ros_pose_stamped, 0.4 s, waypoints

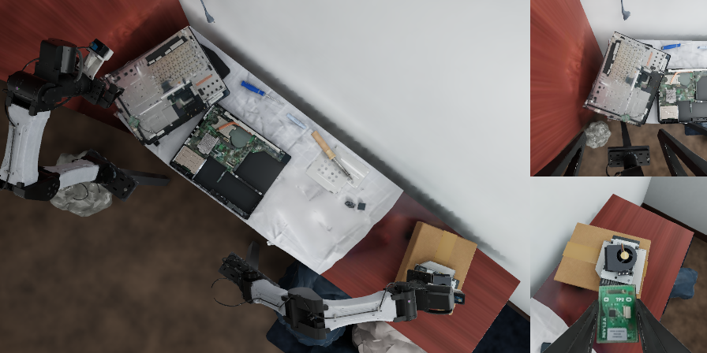R 335 -732 179, 28 -52 -81, -87 -49 2, 50. L 271 356 302, 43 0 -90, 0 -100 0, 94. Camera 282 -170 1265, 3 2 -100, 59 -81 0
right_pose: {position: {x: 0.3350, y: -0.7324, z: 0.1793}, orientation: {x: 0.823, y: -0.476, z: 0.263, w: 0.165}}
right_gripper: {position: 0.0501}
left_pose: {position: {x: 0.2709, y: 0.3559, z: 0.3018}, orientation: {x: 0.975, y: -0.002, z: 0.221, w: 0.001}}
left_gripper: {position: 0.0941}

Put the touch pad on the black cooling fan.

right_pose: {position: {x: 0.3662, y: -0.8093, z: 0.1706}, orientation: {x: 0.829, y: -0.458, z: 0.279, w: 0.157}}
right_gripper: {position: 0.0356}
left_pose: {position: {x: 0.2707, y: 0.3559, z: 0.3021}, orientation: {x: 0.975, y: -0.003, z: 0.221, w: 0.001}}
left_gripper: {position: 0.0946}
